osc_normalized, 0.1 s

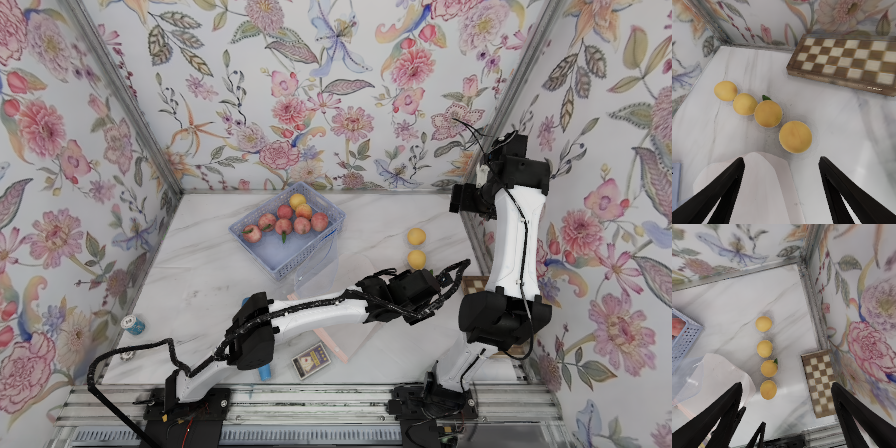R 372 -403 316, 46 -10 -88, -23 -97 0, 92. L 233 -277 139, 49 -52 -70, -86 -42 -29, 78. Camera -139 -56 880, 64 -1 -77, 0 -100 0

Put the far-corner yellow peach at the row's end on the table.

[0.000, 0.000, 0.000, 0.000, 0.000, 0.000, -0.97, 0.109, 0.101, 0.082, -0.070, 0.023, 0.113, -0.44]
